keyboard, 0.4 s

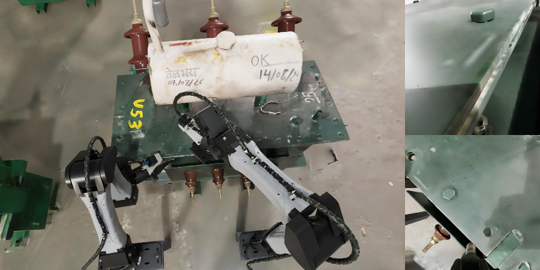R -24 720 259, -37 89 27, 65 4 76, 15. L -148 871 258, 82 21 54, 53 11 -84, 17. Camera 803, -1 92 38, 100 1 0

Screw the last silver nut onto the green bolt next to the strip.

R> a16 s27 i5 e9 j4 x15
